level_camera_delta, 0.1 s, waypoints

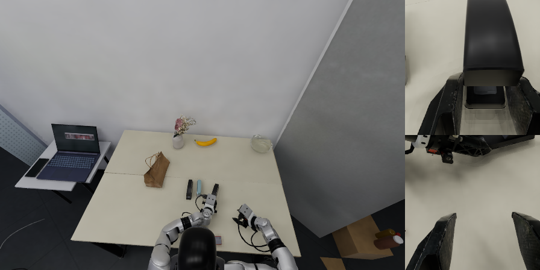R 205 966 315, -61 63 48, 63 0 78, 46. L 84 1029 419, 27 57 78, 95 0 -33, 32. Camera 1057, 2 74 68, 100 -2 0

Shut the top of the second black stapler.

R502498501501501500501 L492492519505477499468
